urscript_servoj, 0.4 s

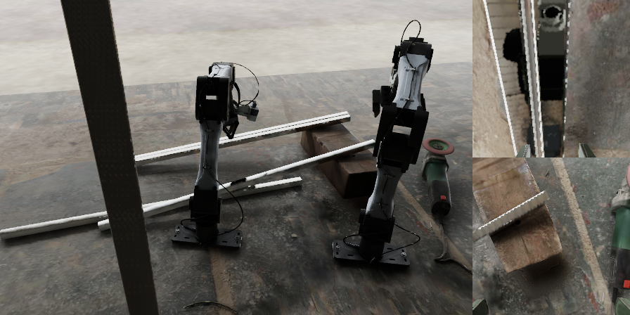R joints -14 77 98 -84 -5 -12, 272 -278 306, 47 -2 -88, -1 -100 2, 92. L joints 3 128 120 -80 7 74, 440 234 109, 3 -12 -99, -95 -32 1, 36. Camera -855 15 836, 84 13 -53, 15 -99 0
servoj([-0.2362, 1.3367, 1.7064, -1.4631, -0.0901, -0.2015]) # right
rq_move(0) # right
servoj([0.0547, 2.2380, 2.0942, -1.4050, 0.1183, 1.2996]) # left
rq_move(155) # left

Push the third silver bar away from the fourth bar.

servoj([0.0501, 2.2375, 2.0119, -1.3201, 0.1173, 1.2934]) # left
